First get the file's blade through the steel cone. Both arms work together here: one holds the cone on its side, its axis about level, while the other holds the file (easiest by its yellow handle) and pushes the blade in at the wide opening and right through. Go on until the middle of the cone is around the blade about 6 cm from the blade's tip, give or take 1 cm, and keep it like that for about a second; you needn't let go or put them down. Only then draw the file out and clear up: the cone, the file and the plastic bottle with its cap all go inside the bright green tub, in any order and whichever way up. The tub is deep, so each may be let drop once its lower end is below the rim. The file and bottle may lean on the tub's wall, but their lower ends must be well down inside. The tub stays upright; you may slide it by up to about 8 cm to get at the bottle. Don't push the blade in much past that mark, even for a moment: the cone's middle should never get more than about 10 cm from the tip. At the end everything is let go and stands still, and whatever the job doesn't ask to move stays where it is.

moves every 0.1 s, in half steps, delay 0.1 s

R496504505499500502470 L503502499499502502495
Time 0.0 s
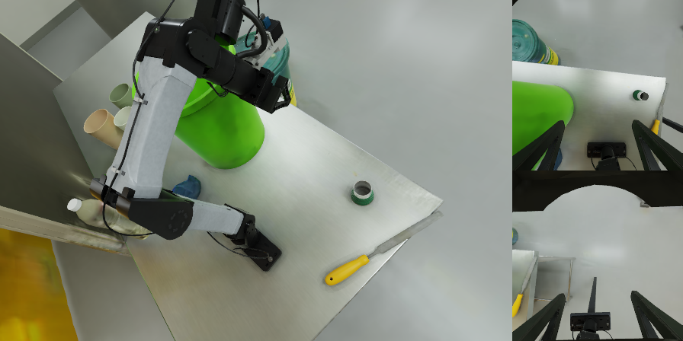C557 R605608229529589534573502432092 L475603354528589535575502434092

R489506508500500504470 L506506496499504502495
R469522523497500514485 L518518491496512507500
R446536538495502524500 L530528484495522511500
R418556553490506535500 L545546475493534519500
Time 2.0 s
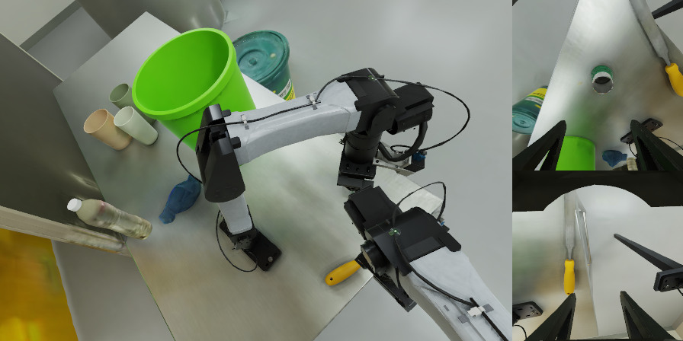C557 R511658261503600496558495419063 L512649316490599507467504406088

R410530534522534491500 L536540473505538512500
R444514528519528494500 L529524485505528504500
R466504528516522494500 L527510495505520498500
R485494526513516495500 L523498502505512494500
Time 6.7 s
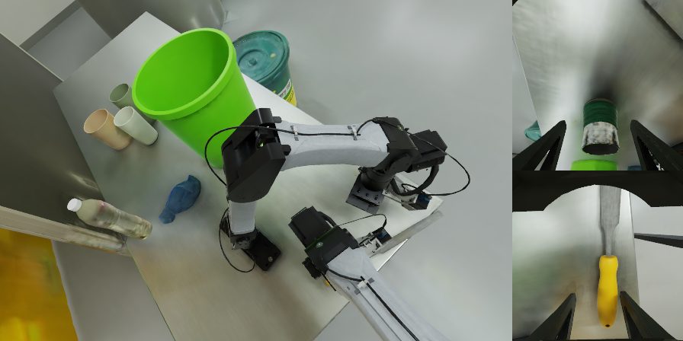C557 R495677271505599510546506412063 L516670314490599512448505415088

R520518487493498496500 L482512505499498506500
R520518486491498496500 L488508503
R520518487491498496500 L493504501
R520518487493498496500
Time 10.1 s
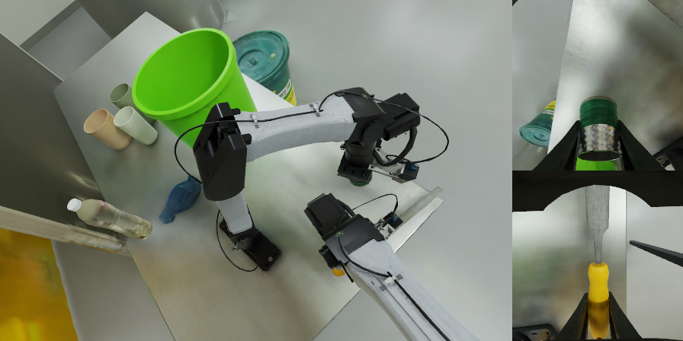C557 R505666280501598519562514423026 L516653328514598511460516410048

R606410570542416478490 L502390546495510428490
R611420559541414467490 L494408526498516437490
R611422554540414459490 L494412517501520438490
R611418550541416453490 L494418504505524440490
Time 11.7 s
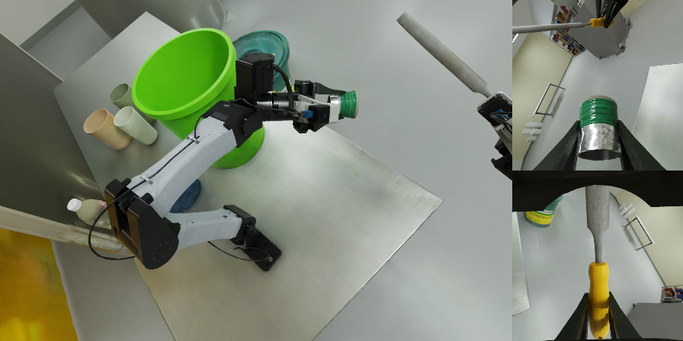C557 R578611321513540591566428522026 L507612341596528509484577438048

R562410483526460397490 L486402446535538459490
R533424483521466408490 L486412446533536465490
R510438485515472418490 L485426448529534472490
R477460489508478442490 L489450454518526482490
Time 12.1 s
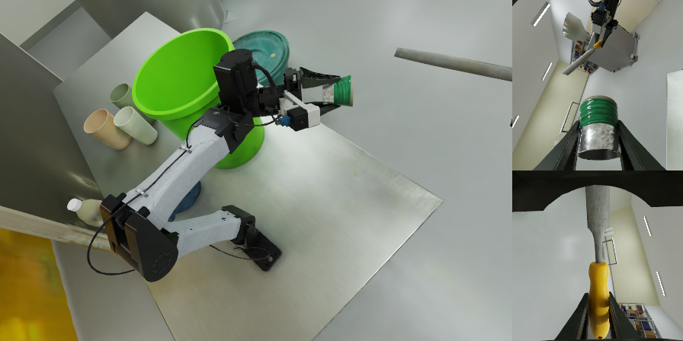C557 R588597322516521597524404517026 L505599338600508500493590457048

R460472491506482461490 L492466463510520489490
R462480490504488478490 L494478472505516494490
R462478490504490487490 L494482479502512496490
R473478487504492491490 L495484482504510497490
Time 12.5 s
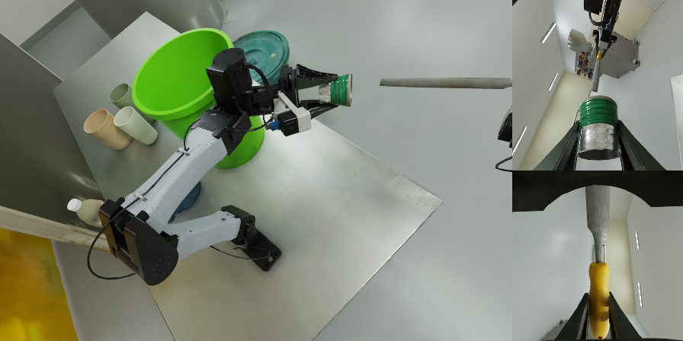C557 R584596323513518597509402517026 L504597335600504495494591460048

R484478483505494494490 L497484483504508497490
R489476481506496496490 L496484485502506496490
R489476481506496496490 L498482486502506496490
R489476481506496496490 L498484486502506496490
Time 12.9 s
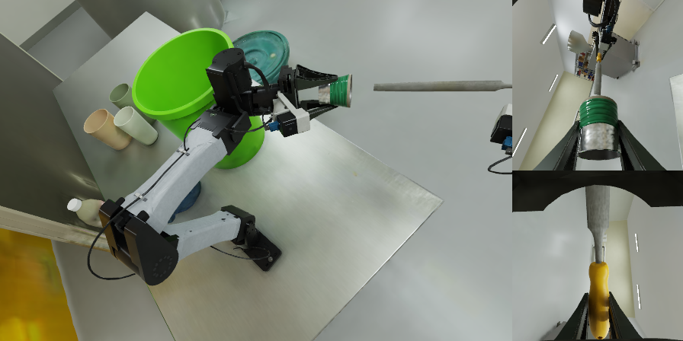C557 R583596323512518598507402518026 L504597335600504494494592461048

R489476481506496496490 L498484486502506496490
R489476481506496496490 L498484486502506496490
R489476481506496496490 L496484485501506498490
R489474481506496496490 L496486485501506498490
R491476487505496498490 L498484486501506498490
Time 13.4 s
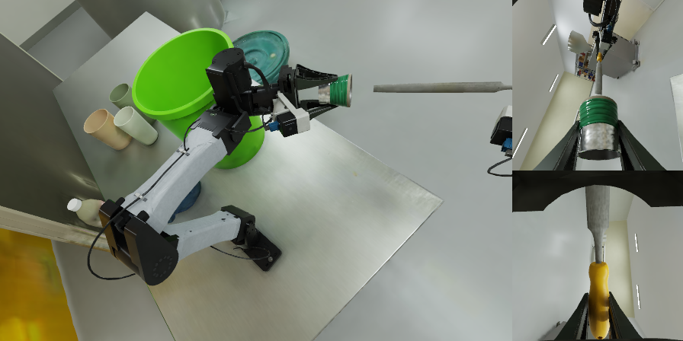C557 R583595322512517598507402517026 L504597335600504494494592461048

R493484492 L498482486502506496490
R495494497 L498482486502506496490
R495496497 L498482486502506496490
R495496497 L498482486502506496490
R495496497 L498484486502506496490
R495496497 L498484486502506496490
R495496497 L498484486502506496490
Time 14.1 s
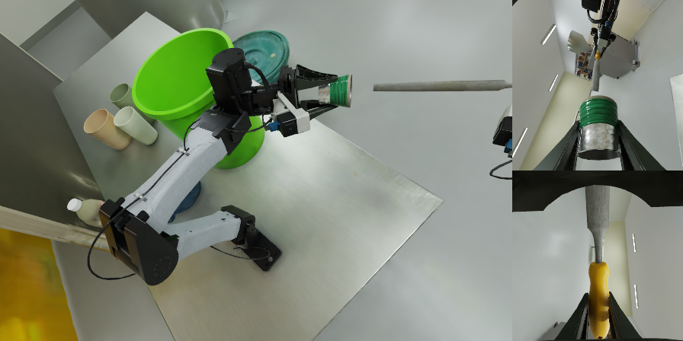C557 R583594321512516598506401515026 L504597335600504494494592461048

R496496498 L498484486501506498490
R497496496 L498484486501506498490
R497496496 L498484486501506498490
R497498496 L498482486502506496490
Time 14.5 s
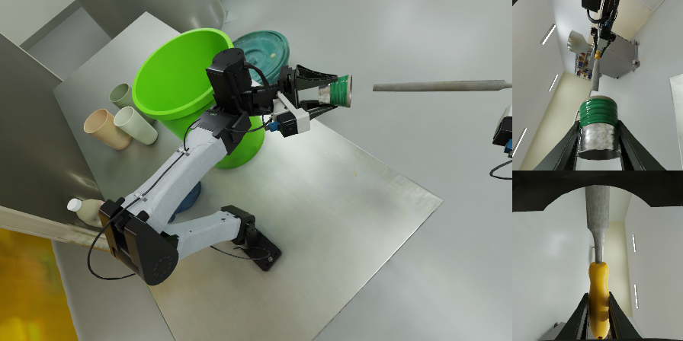C557 R582594321512516598506401515026 L504597335600504494494592461048

L498482486502506496490
L498482486502506496490
L498482486502506496490
L498482486502506496490
L498482486502506496490
L498482486502506496490
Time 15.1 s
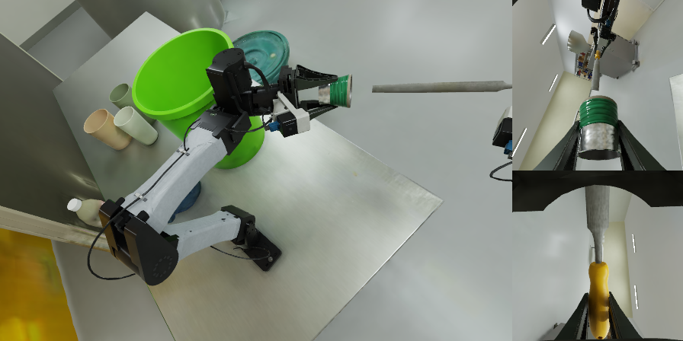C557 R582594321511516598506401515026 L504597335600504494494592461048

L498484486502506496490
L498486490
L499490493
L500492496
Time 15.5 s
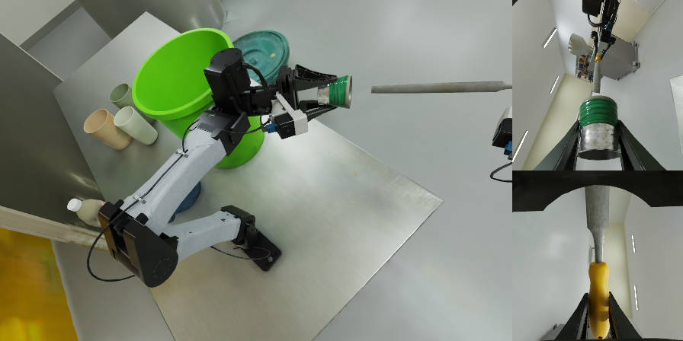C557 R582593321511516598506401515026 L504596333600503492494592462048

L501494498
L501494498
R496502503 L501494498
R492504503 L501494498
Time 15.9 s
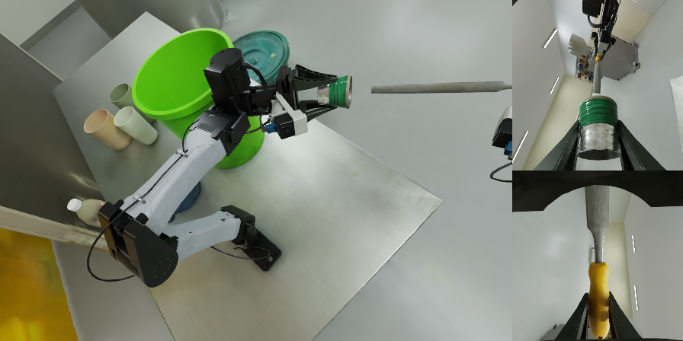C557 R582593321511516598506401515026 L504596333600503492494592462048

R481506506 L501494498
R467510513 L501494498
R455506516 L501494498
R455504516 L501494498
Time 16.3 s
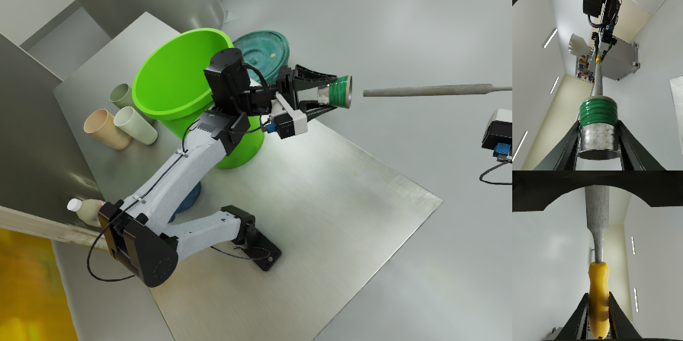C557 R576594322508515599505401515026 L504596333600503492494592462048

R452506517499506502490 L501494498
R451506518499508502490 L501494498
R446504518498508504490 L500494500
R451506518498510504490 L500494500
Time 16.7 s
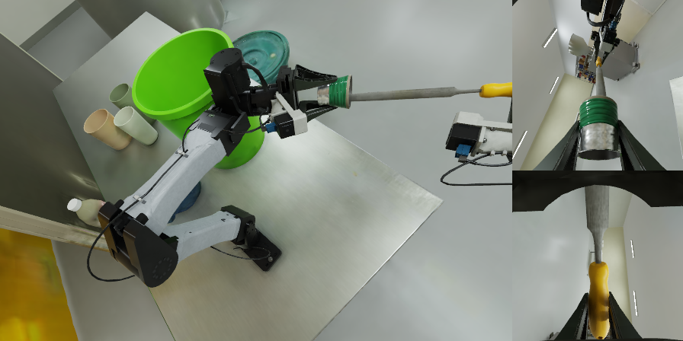C557 R565594325506515599504401515026 L504596333600503492494592461048

R466504519498510504490 L500494500
R473504518498510504490 L500494500
R480504519498510504490 L500494500
R481504522498510504490 L500494500
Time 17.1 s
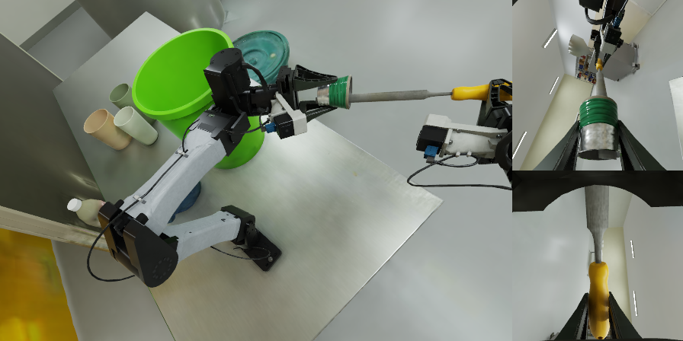C557 R558594325507515599504401515026 L504596333600503491494592461048

R485504522498508504490 L500494500
R489502523498508504490 L500494500
R491502522498508504490 L499494502
R489502523498508504490 L499496502
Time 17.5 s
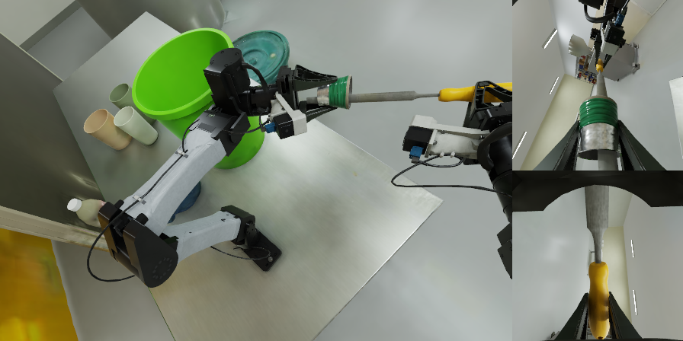C557 R554594326508515599504401515026 L504596333600503491494592461048

R489504523498506504490
R490504524498506504490
R496504522498506504490
R501504521499506502490
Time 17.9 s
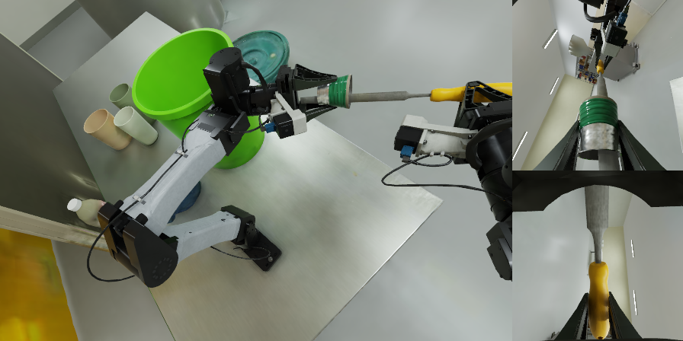C557 R552594327508515599504401515026 L504595333600503491494592462048

R504502520501506503490
R504504520499506502490
R504504520498506504490
R504504520498506504490
R502502519499506502490
R502502519499506502490
R502504519499506502490
R502504519498506504490
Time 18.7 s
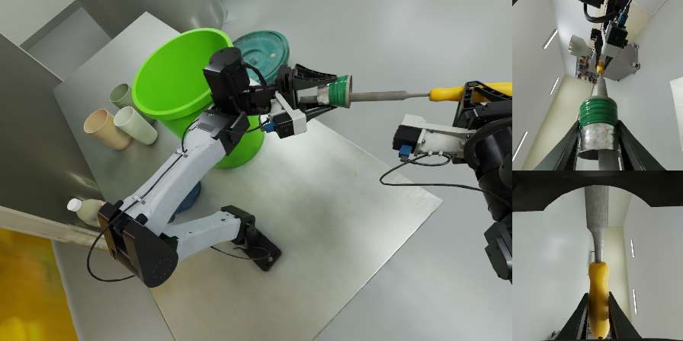C557 R552594327508515599504401515026 L504595333600503491494592462048

R502504519498506504490
R502502519
R502502519
R502502519
R502502519
R502502519
R502504514
R503504508
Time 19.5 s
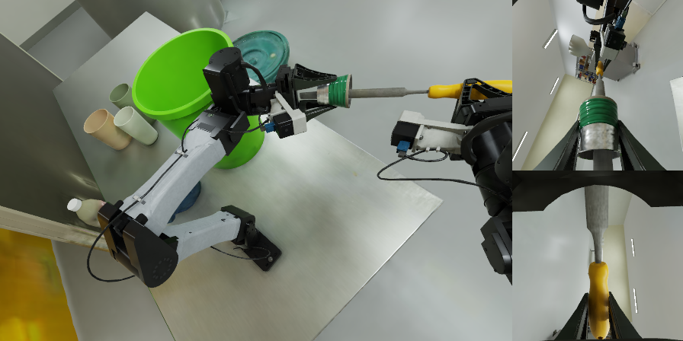C557 R552594328510516598506401515026 L504595333600503492494592462048

R502502505
hold
hold
hold
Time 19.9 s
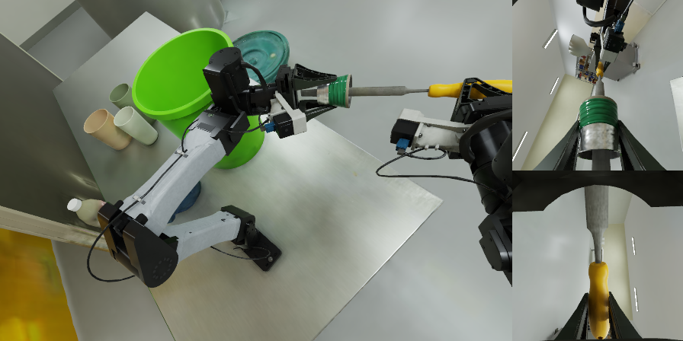C557 R552594329511516598506401515026 L504595333600503492494592462048

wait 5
R507500499
R512500497
R540500491
R566502483
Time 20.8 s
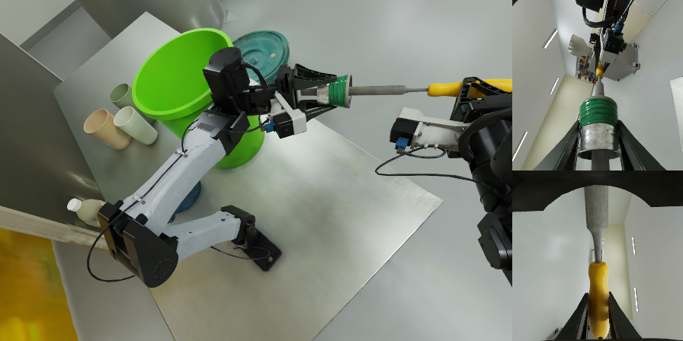C557 R553594329511516598506401515026 L504595333600503492494592462048

R600502473
R616504463
R603506459500490500490 L495496506499496502490
R591504455502488501490 L489492513497492501490
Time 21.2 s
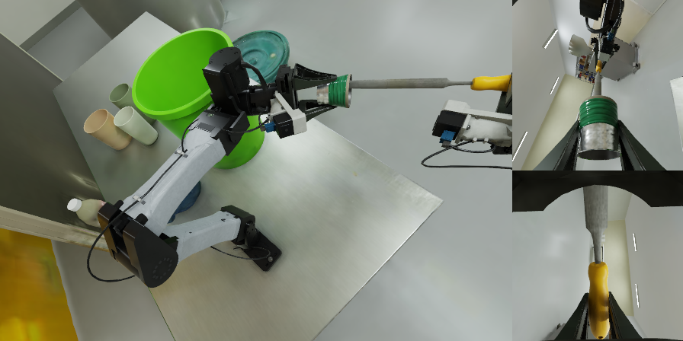C557 R574595327515517597509402516026 L503596333600503492494592460048

R532500471501482512490 L465476536498476499490
R484500488502476523490 L443464557497464501490
R429502508501472538490 L417452578493446501490
R398502521500470551490 L403442588490438502490
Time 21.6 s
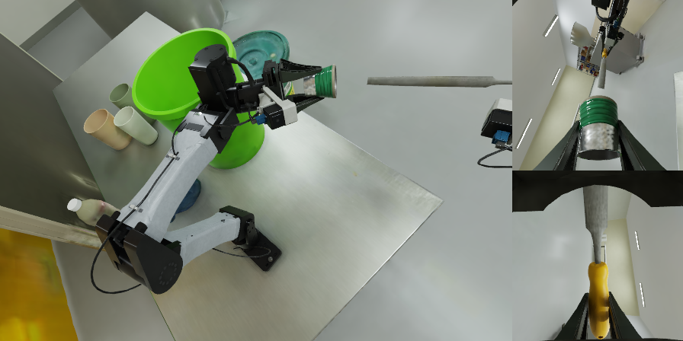C557 R579597325509518598517403516026 L495591341599504510500591459048

R375504532496470558490 L392442594488430503490
R369506540495470564490 L386442596486428502490
R370514539489474568490 L383448594484426501490
R368518538485474571490 L378454594481424502490
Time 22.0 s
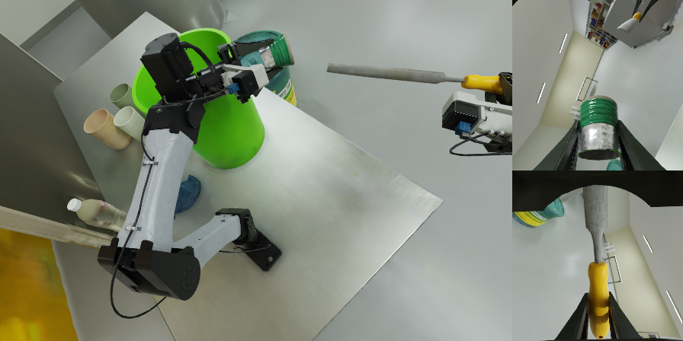C557 R558598332490520597542412522026 L477580356588508547515588456048

R363516535483476572490 L371466595475424501490
R356512534482476574490 L365476599472424502490
R349514531478476576490 L361494597468426502490
R346516529473478578490 L359504593468430502490
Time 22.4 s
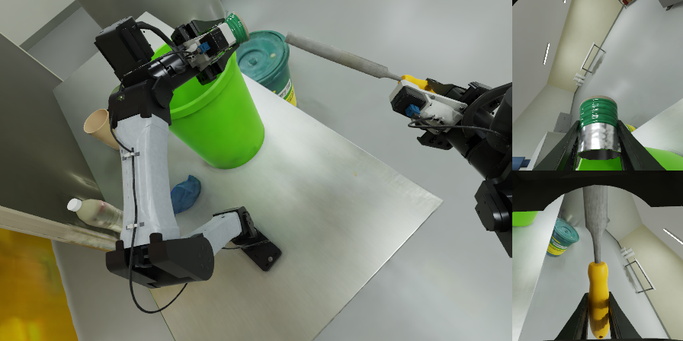C557 R535602339472521594566433535026 L457574371562519576532582453048

R341520525468478578490 L361528588463436502490
R340520522466478579490 L365544585459440502490
R340520517464480578490 L380574577453450500490
R341520516462480577490 L391594572452458499490
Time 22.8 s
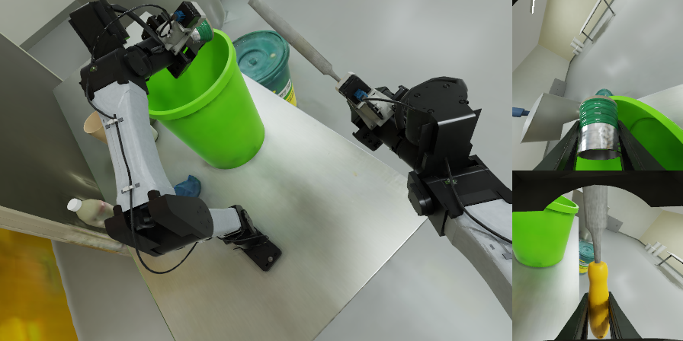C557 R507606345454520587581468550026 L437579384536539585546572448048

R344520510460482576490 L417622560449472495490
R347522508459484574490 L440638551447482490490
R360518505459486569490 L472652531448496483490
R371514504462486564490 L496654518451506478490
